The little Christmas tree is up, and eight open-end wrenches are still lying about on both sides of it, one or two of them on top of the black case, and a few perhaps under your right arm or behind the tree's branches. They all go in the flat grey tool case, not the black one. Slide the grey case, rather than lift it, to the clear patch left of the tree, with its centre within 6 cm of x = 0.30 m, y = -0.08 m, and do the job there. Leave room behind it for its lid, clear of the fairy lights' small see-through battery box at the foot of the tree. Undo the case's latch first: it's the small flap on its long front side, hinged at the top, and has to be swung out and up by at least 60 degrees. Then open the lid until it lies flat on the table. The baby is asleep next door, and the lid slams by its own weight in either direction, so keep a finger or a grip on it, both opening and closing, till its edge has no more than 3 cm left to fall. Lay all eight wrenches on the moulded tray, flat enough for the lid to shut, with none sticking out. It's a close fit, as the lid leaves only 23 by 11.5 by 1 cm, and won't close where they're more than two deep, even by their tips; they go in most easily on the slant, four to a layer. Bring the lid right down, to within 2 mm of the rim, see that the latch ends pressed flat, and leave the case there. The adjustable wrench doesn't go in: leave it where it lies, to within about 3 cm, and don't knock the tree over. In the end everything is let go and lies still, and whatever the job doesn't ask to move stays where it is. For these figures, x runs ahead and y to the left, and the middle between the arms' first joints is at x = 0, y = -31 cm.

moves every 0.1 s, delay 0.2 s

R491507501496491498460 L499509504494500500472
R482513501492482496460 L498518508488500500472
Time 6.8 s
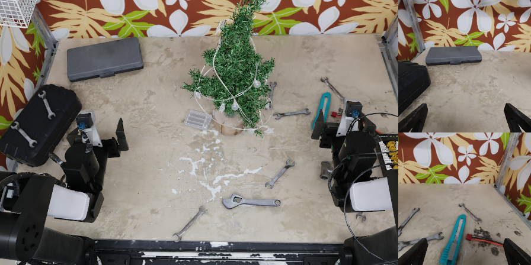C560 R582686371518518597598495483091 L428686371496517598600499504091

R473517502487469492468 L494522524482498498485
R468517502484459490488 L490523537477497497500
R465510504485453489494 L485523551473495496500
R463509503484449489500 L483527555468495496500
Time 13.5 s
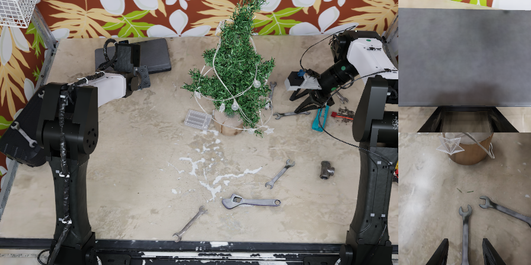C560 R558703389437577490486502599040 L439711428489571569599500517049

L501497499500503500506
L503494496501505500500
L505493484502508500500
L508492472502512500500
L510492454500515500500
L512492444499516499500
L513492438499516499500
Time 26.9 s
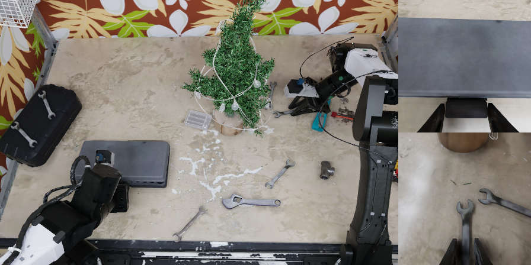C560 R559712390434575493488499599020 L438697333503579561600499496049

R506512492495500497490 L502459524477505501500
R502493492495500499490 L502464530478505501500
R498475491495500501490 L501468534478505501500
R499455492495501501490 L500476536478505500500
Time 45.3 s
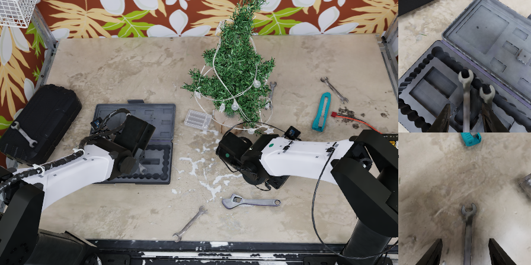C560 R542708347542577547572503430055 L435705354465579551582499558035

R502520493 L497499493496500501500
R502516493499499499500 L497489492495500501500
R502513493 L497474492495501501500
R503513491496500499500 L499459494496502501500
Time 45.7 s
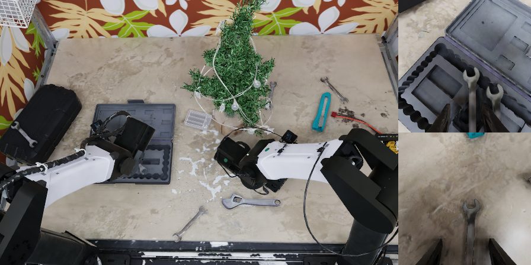C560 R542712346543576549573503431055 L434706353464580548582503558035

R503513491496500500460 L514455491499511499500
R502513490495500500460 L526461482499520498500
R501513490495500501464 L542477465497533499500
R501513490495500502479 L554488455495541499500
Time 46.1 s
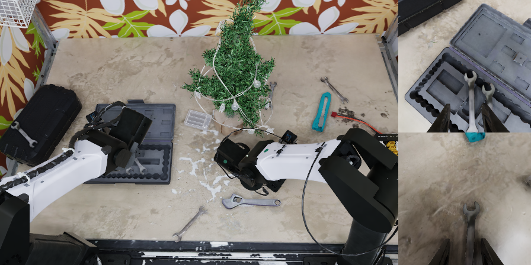C560 R543712347545575549573502431021 L436694352467579551585502552035

R500513490495500502480 L558499448494546500500
R500513491495500502480 L557504446494546501500
R501513491495500502490 L558505446494547500500
R501513491495500502490 L559503447495547500500
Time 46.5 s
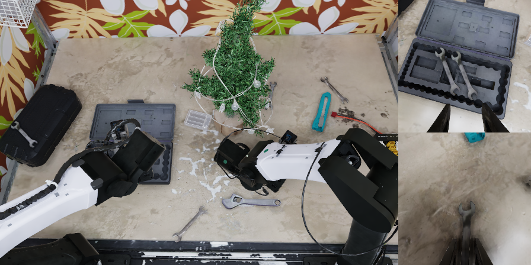C560 R543712347545575550573502431021 L456691335497580560600502502035

R501513490495500502490 L560501447496547499500
R501513490495500502490 L563499447497548498500
R501513490495500502490 L559503454498542495500
R501513491495500502490 L555507460498536494500
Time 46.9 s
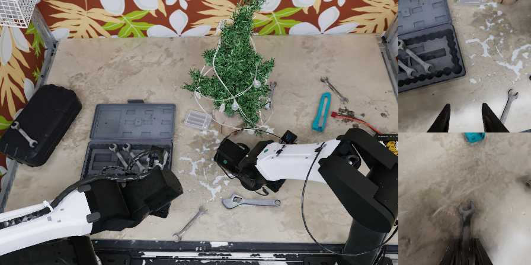C560 R543712347545574550573502431021 L474692319524582551588503453035

R501513491495500502490 L539520472498524495500
R501513490495500502490 L527529481498516495500
R500513490495500502490 L513528488498508497500
R501513491495500502490 L507521491498505498500
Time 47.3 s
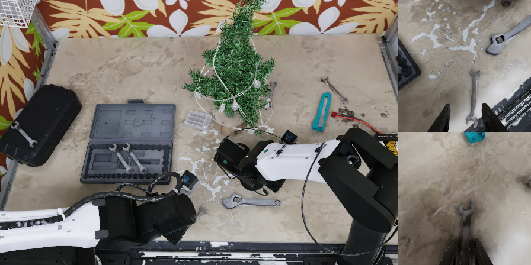C560 R543712347545574550573502431021 L482699311535583543575503434035

R501513491495500502490 L510507494498503496500
R501513490495500502490 L510500495499503495500
R501513490495500502490 L510497495499503495500
R501513490495500502490 L508497495498502496500
